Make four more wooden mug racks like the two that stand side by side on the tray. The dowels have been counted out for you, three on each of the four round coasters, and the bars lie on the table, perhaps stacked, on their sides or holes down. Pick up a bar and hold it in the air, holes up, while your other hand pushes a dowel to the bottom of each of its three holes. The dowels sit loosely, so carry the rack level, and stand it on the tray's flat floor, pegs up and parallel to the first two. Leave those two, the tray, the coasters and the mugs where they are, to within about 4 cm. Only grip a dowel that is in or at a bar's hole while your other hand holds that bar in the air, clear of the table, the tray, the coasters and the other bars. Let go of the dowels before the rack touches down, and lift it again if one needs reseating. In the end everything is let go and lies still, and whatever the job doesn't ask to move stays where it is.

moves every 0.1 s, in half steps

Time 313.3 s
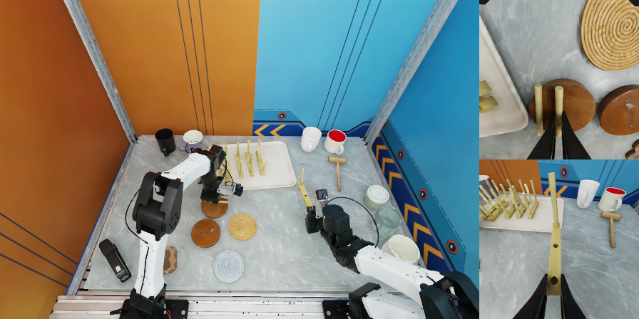C550 R568692359486551585599499517018 L482707374513599495489497401008

L592416501489482447494
L602422498488482445494
L580440494490486458494
L580442495490486458494
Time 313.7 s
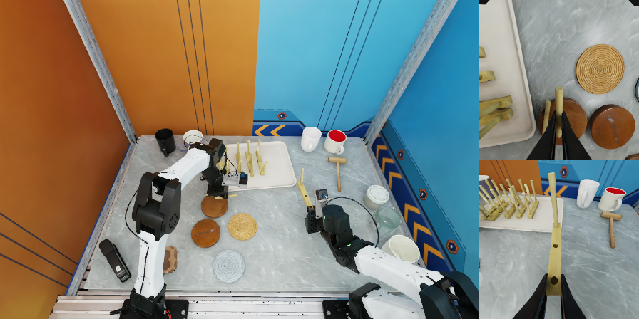C550 R568692359486551585599499517018 L492700375535593492497493400008

L591438499491486455494
L581442504495490462494
L589436509496488457494
L595434511495486453494
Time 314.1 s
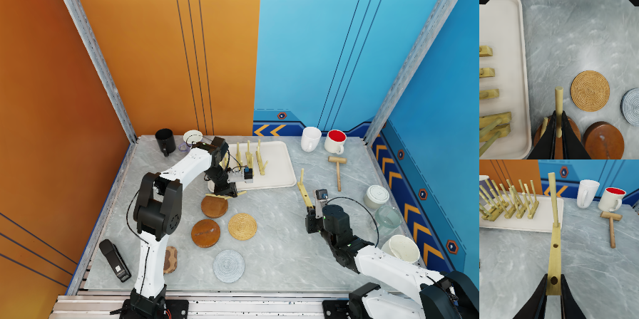C550 R568692359486551585599499517018 L501695374550586490501488401008

L580444512496488462494
L588440510495488458494
L594436509495486453494
L580444507495490460494
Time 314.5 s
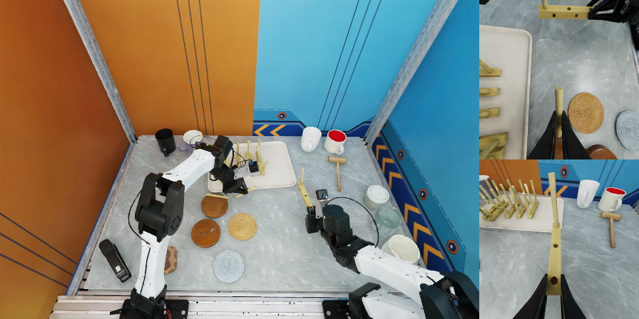C550 R568692359486551585599499517018 L511691375565576490506483402008

L585440504494488456494
L590430506494488452494
L577436506497490459494
L584424507500490455494
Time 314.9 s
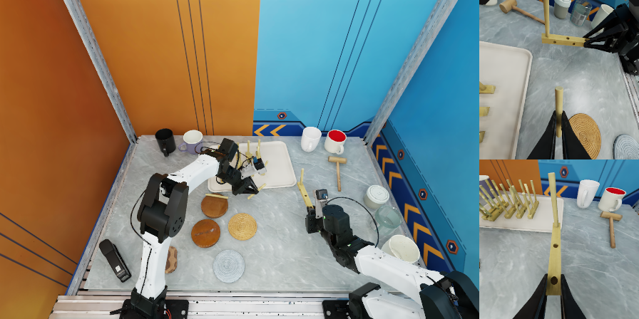C550 R568692359486551585599499517018 L520690375575565490509476403008

L592412510502488450494
L576414509503490456494
L584400512504490451494
L590388515506488445494
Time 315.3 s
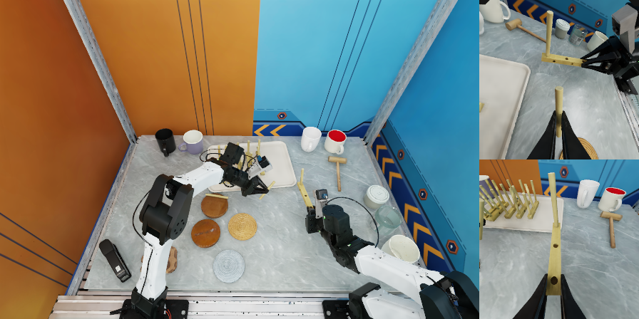C550 R568692359486551585599499517018 L531688375586551493512468406008

L575396512508490453494
L581398509506490450494
L582394512506488445494
L584406512505484439494
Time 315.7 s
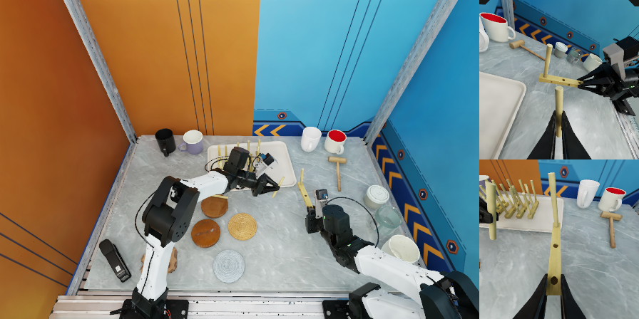C550 R568692359486551585599499517018 L539684375593537498512463408008

L586420511504484436494
L579440510503484438494
L567454513502482445494
L545446513505484457494
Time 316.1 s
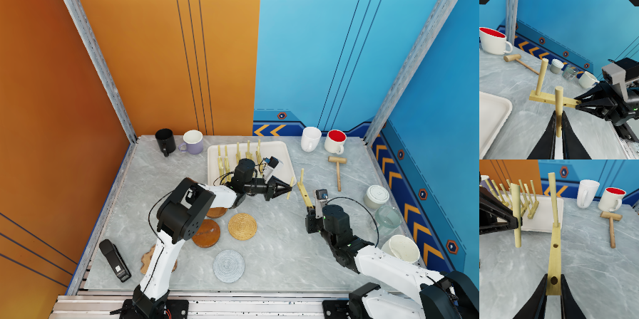C550 R568692359486551585599499517018 L551684375599514504510455411008

L538434512510488462494
L532434511512490467494
L531446509512490474494
L530454505512492479494
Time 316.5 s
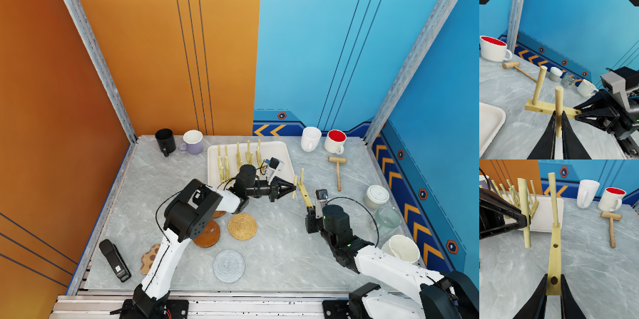C550 R568692359486551585599499517018 L554683375600505507508454412008

L530452505511494481493
L529450508513494482493
L530452507513496485493
L530454505513496487493
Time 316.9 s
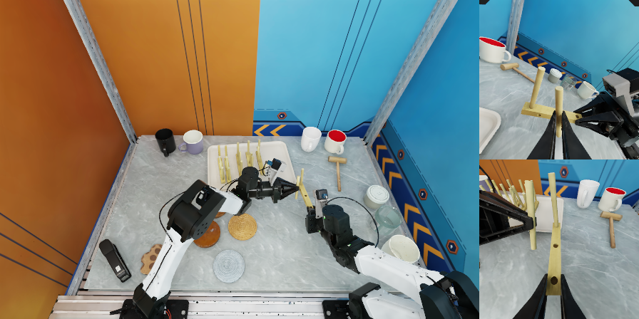C550 R568692359486551585599499517018 L557683375600502508508453412008

L523454506512496487493
L519456506512496487494
L515456508512496487494
L515456508512496487493
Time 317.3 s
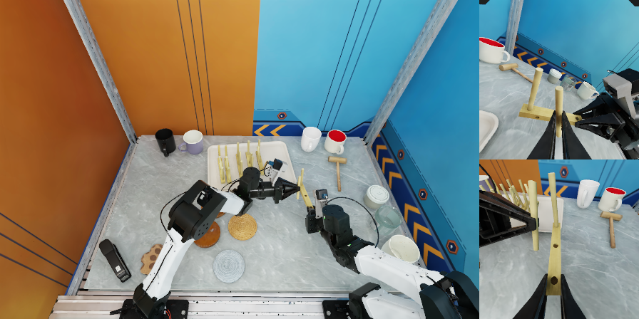C550 R568692359486551585599499517018 L558683375600502508508453412008

L515456508512496487494
L515454508512496487493
L512460505511498490493
L508474503508498494493
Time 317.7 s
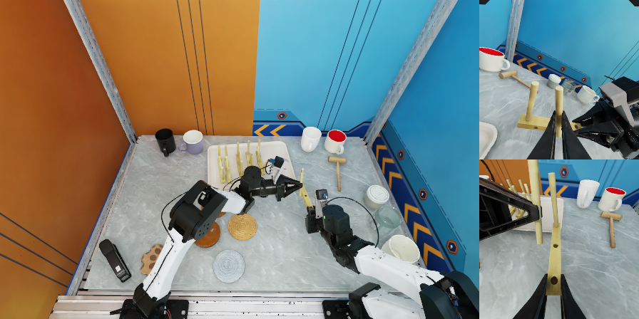C550 R568692359486551585599499517018 L559678376600497509507457410008

L503488501
L501496502
hold
hold
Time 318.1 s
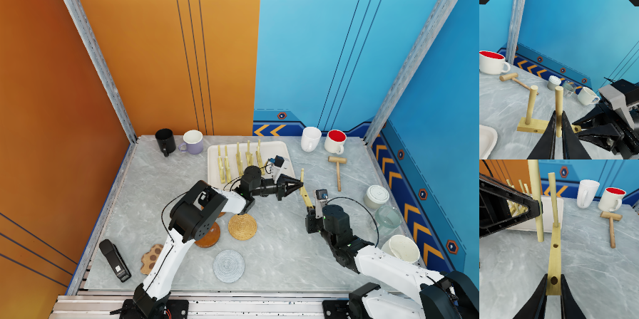C550 R568692359486551585599499517018 L559677376599496510507458410008

hold
L514504497495500498493
L527512496488500495493
L531516496489500496493
L526524498490500498494
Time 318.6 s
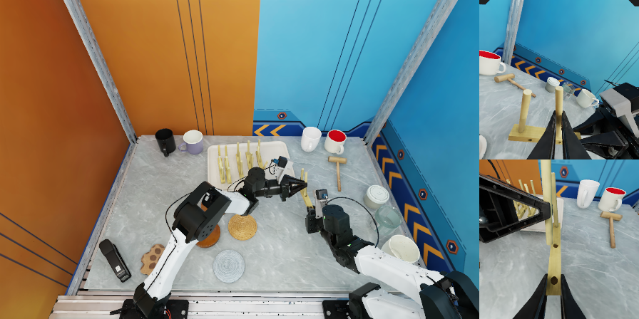C550 R568692359486551585599499517018 L563678375599495509506456411008

L512526501494498501494
L503524505
L498528505
L499532503
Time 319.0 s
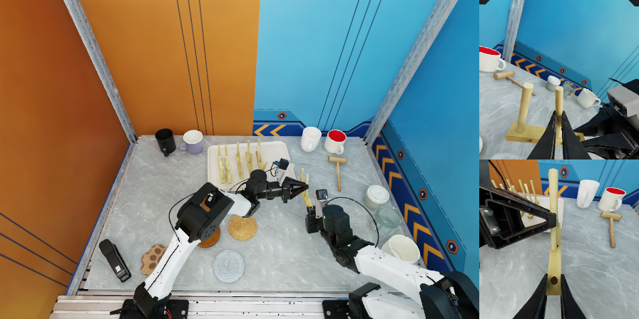C550 R568692359486551585599499517018 L564681375599495510507455411008

L498528501
L498524501
L497528499
L498528501
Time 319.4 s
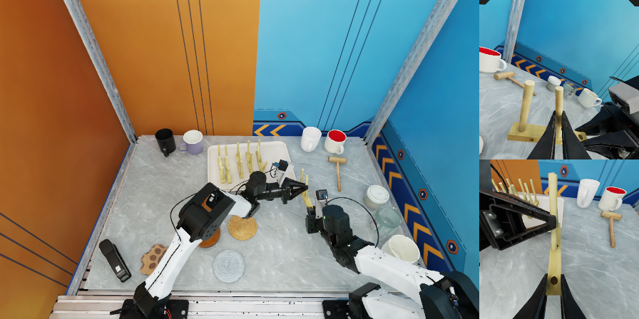C550 R568692359486551585599498517018 L564681375599493510506456410008

L498528501495500503494
L501528502493500504494
L499528503493500504494
L500526504494500505494
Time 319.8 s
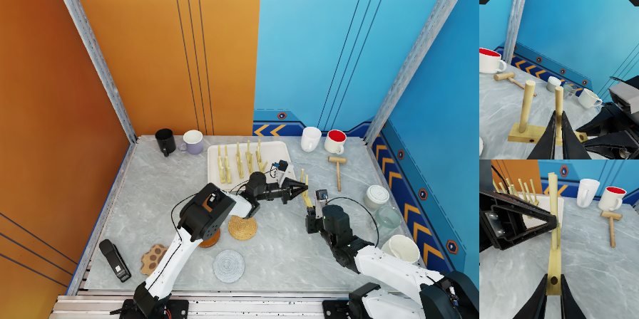C550 R568692359486551585599498517018 L565682375599492510506456410008

L498526505494500505494
L496526506494500505494
L495526507492500506494
L493526508492500506494
L493526508492502506494
L493526508492502506494
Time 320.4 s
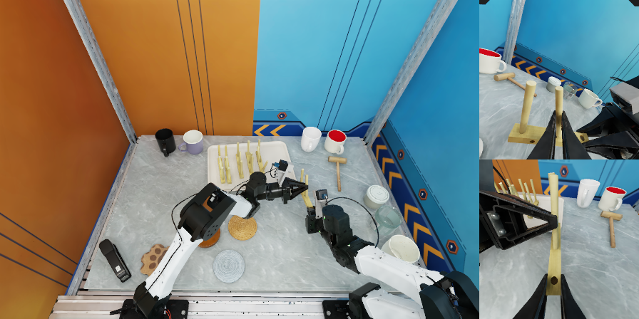C550 R568692359486551585599498517018 L565682376599492510506456410008

L494526510492502506494
L491526509492502506494
L491526509492500506494
L491528509492500506494
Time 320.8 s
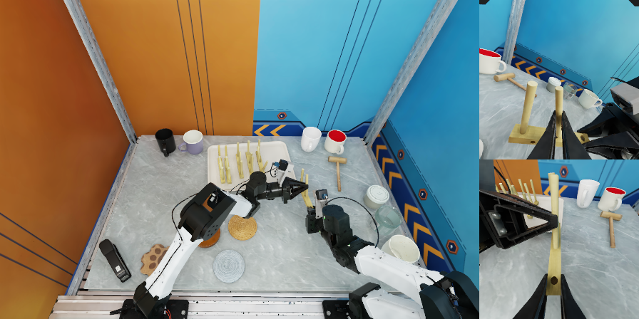C550 R568692359486551585599498517018 L565682376599492510506456410008

L491528509492500506494
L493526508492500506494
L492526506492500506494
L495524503494500505494
L498518501496502504494
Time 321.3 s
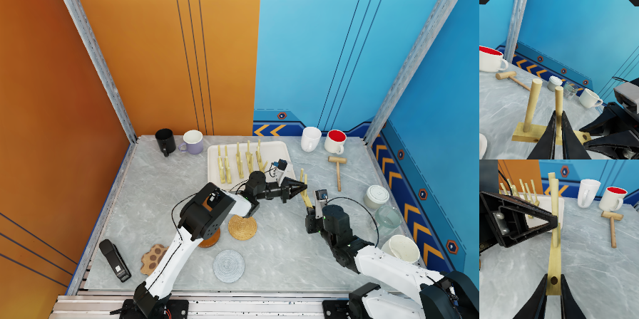C550 R568692359486551585598499517018 L564683377599493510506455411008

L496518502
L496516502
L498514501
R504498503 L498514501
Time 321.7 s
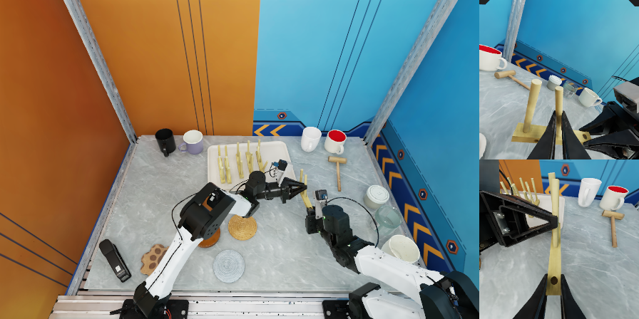C550 R568693359485552584598499518018 L564683377599493509505455411008

R504496503 L497512504
R504496503 L497512504
R502496504 L499510503
R502496504 L499510503
R502496504 L497510504
R502494504 L499508503
R502494504 L498508501
R502494504 L498506501
R502494504 L498506501
R502494504 L498506501
R500494504 L498506501
R500494504 L498506501
R500494504 L498506501
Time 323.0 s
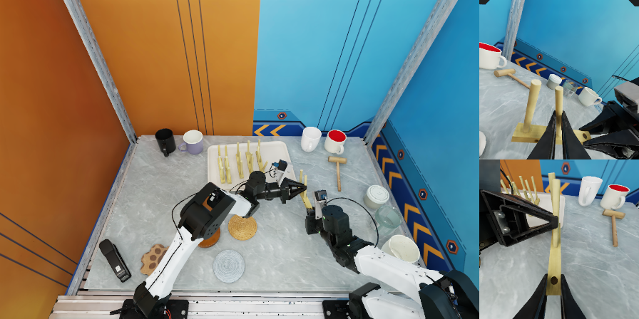C550 R567693359485552584598499518018 L564684376599494509505454411008

R502492504 L498504501
R502492504 L498504501
R502492504 L502504499503498501494
R501492502 L503502496508498503494
R501492502 L507500492518498504494
R501494502 L509498487528498506494
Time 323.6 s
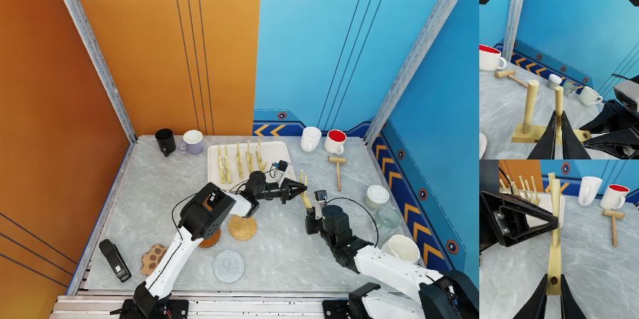C550 R568693359486552584598498518018 L564684376599494508505458410008

R501494502 L509496482537498506494
R499492503 L508494480539498507494
R497492504 L506492481540496509494
R497490504 L506488481540496509494
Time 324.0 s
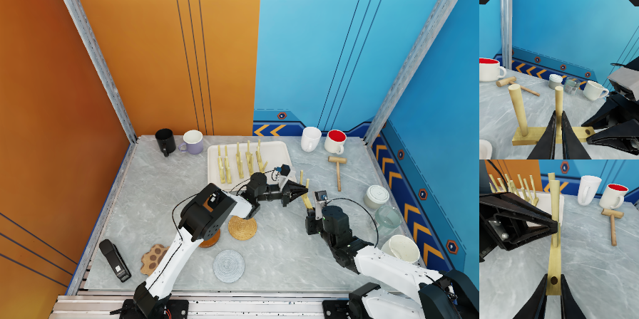C550 R568694358486553584598498517018 L565684374600495507506475403008

R497490504 L507484483536496509494
R497490504 L507482483533496508494
R497490504 L507484487523498506494
R497492504 L506484490513498504494
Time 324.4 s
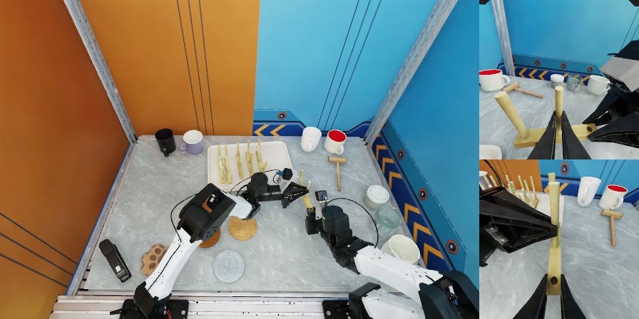C550 R568694359486552584598498517018 L565684372600496507507490401008

R497494504 L506486490506498504494
R496494502 L505488493
R496494502 L505488493
R496494502 L505488493
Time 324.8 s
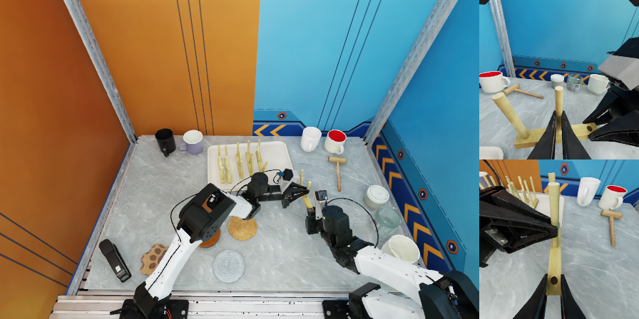C550 R568693359487552584599498517018 L565684372600496507507492401008

R496496502 L505488493
R496496502 L504488494
R496496502 L504488494499498503522
R496496502 L505490493499498503522
R496498502 L505486493500498500517
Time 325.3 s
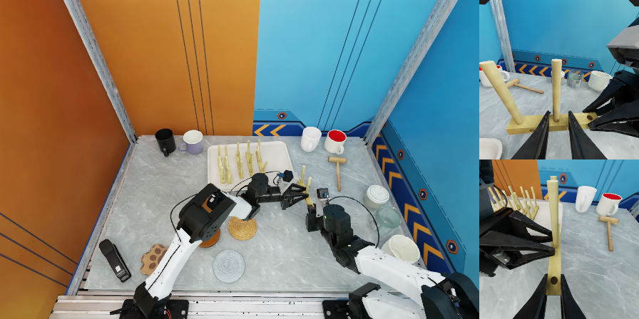C550 R568690360487548587599499516018 L565687372600501508508490401028

R498522492492496497490 L508462494505500493500
R497522490491496500490 L508466494504500494500
R496522491491496500490 L507466492504500494500
R496522491491496500490 L488466490505502497500
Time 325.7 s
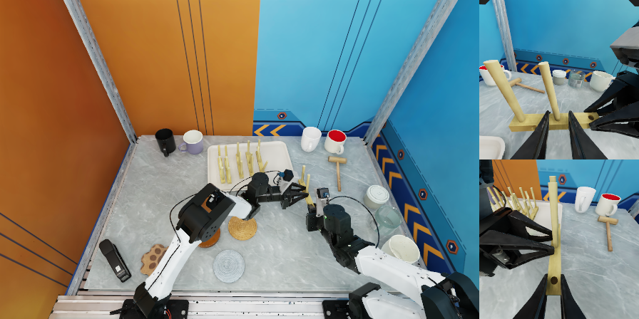C550 R568690360487547587599499516018 L565687373600501509510489401028

R497522490490496498490 L471468487507504501500
R499524489492496497490 L450470485508506512500
R502524490491498496490 L436468485511510517500
R504524491491500496490 L419468491513512527500
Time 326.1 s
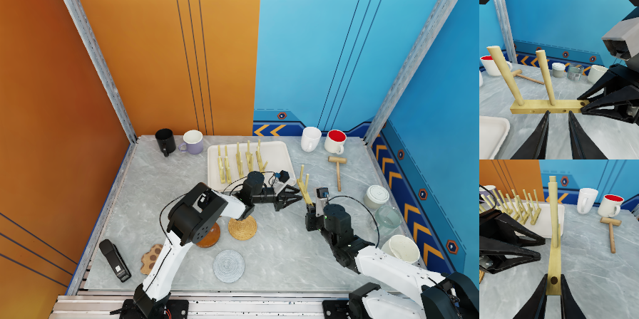C550 R567689360484546587598500517018 L557687371599512510511487401028

R506526490490500494490 L413466492516516532500
R506524490491500496490 L411476493517518538500
R506522490491500496490 L413492492514520542500
R504518491494500496490 L415510496510522547500
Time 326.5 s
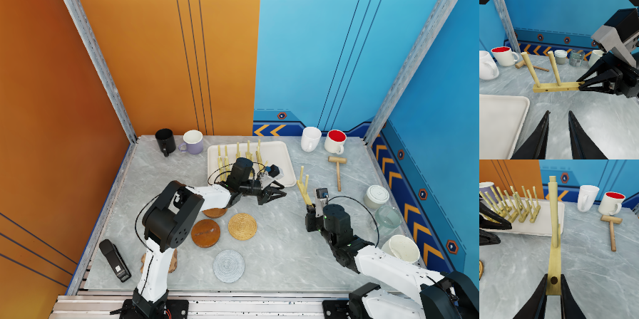C550 R567691360485548586598500518018 L542685372594533508511494401028

R504516494494500496490 L418516501508522547500
R504512494 L418508505510522547500
R502508495 L415500505510522547500
R501504497 L411498506512522546500
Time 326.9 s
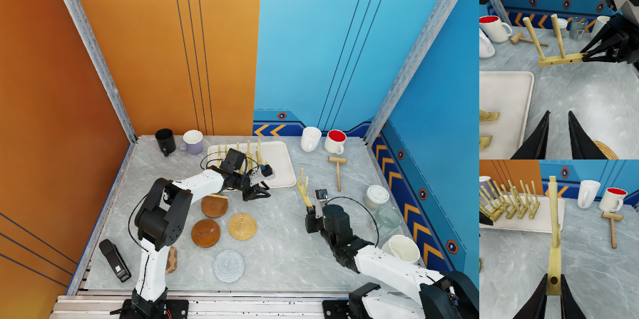C550 R567692359485551585598499518018 L529689374582557502505496400028

L411498509512520546500
L409506510510520547500
L409514510506518548500
L411522513505518549500
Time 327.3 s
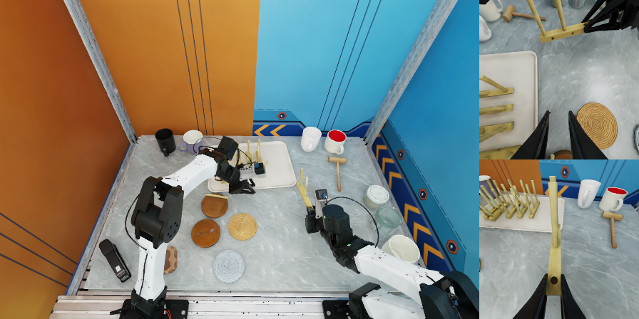C550 R568692359485551585598499518018 L515688376566575500499502400028

L409534514503516550500
L409538514501514551500
L410534516501514551500
L416530520503514550500
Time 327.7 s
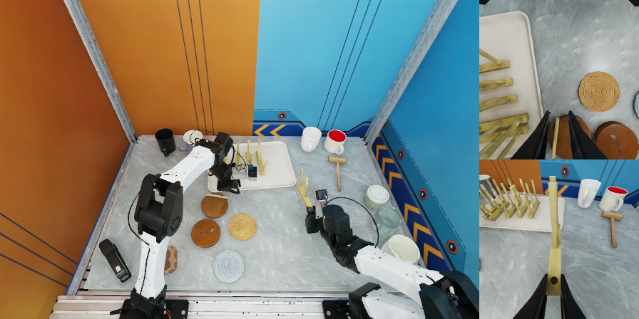C550 R568692359485551585598499518018 L501692378543590498493502400028

L423530521504514547500
L445526514502510535500
L454526514502508530500
L462524517503508528500
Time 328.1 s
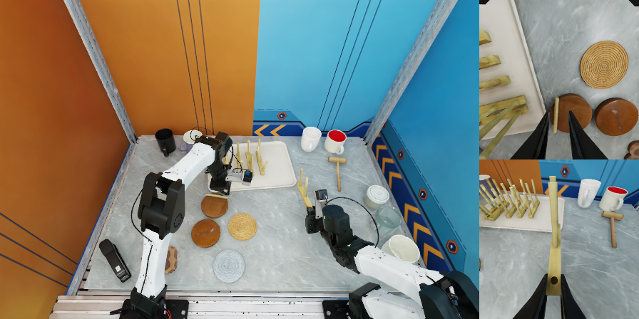C550 R568693359485551585598499518018 L492695378525597497488500401028

L466522521504508527500
L479518520503506519500
L484518517504504516500
L490516516502504513500
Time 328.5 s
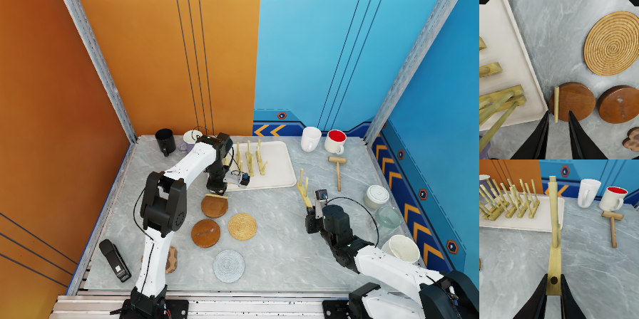C550 R568693359485551585598499518018 L486698379510599498485499401028

L491516518504504512500
L493518517502504513500
L494518514502504513500
L494518514502504513500
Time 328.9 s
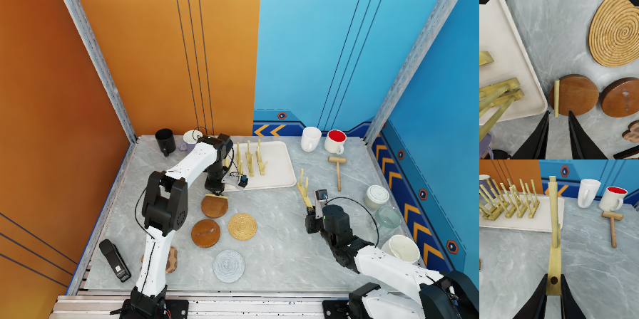C550 R568693359486551585598499517018 L482700380502600498485498401028

L502514513502504508500
L509510513
L513508513
L515508513
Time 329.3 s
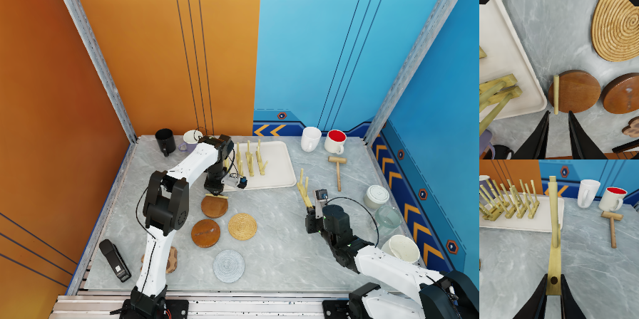C550 R568692359486551585598499517018 L481700380497600499484498401028

L517508512502502495500
L517508512501502493500
L516508510501502493500
L515504508501502493500
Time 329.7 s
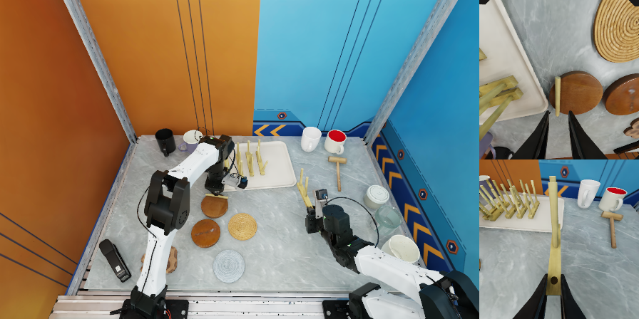C550 R568692359486551585598499517018 L482701381497600498483498401028

L513502507
L510498506
L506500504
hold
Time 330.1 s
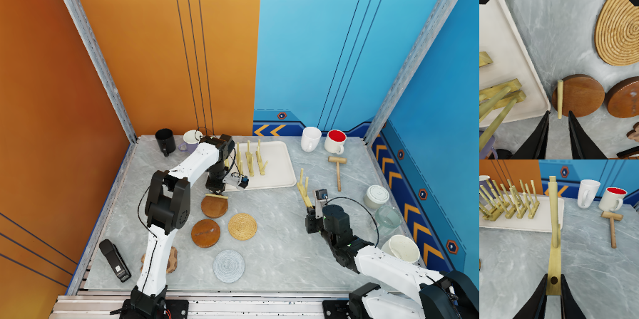C550 R568692359486551585598499517018 L483701382500600499483499401028

hold
hold
hold
hold
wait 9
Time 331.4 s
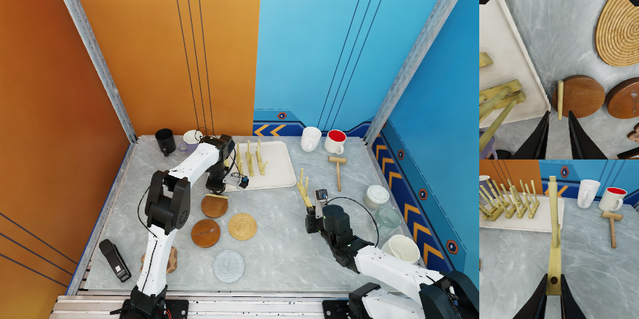C550 R568692359486551585598499517018 L483701382500600499483499401028

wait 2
L497514499
L497526499501500497500
L497532499500500496500
L503520505504500494500
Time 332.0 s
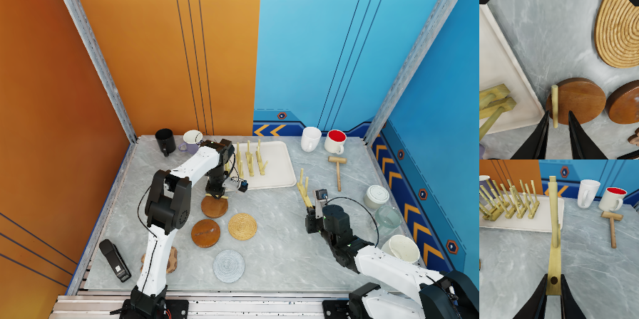C550 R568692359486551585598499517018 L482706380499600496483496402028

L506510513505500493500
L506508513505500493500
L504510509505500493500
L503512505504500494500
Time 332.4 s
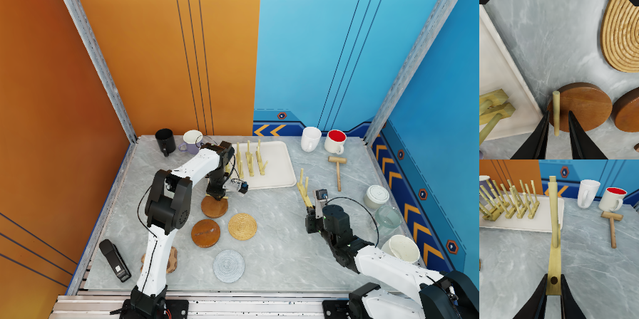C550 R568692359486551585598499517018 L483709380501600497482497402028

L501512506504500494500
L503506510504498494500
L504502512504498494500
L503502510504498494500
L503502510504498494500
L503502510504498494500
L503502510504498494500
L502502508504498494500
L502502508504498494500
